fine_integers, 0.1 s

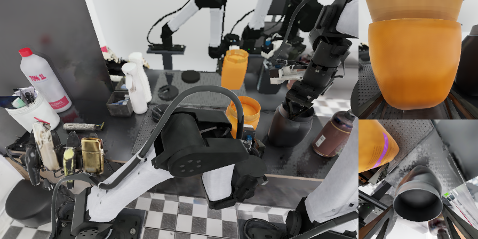R 330 -292 155, -2 1 -100, 74 -67 -2, 88. L 295 -133 52, 100 -6 -3, -6 -100 -2, 90. Camera -105 -2 539, 69 10 -72, 10 -99 -4
33018,-29245,15516,-28600,-12656,247,8845,29519,-13307,5162,22264,-901,21701,9034

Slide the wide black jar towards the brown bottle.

33882,-30609,15924,-29954,-9224,261,8269,29509,-13295,5168,22276,-880,21712,8457
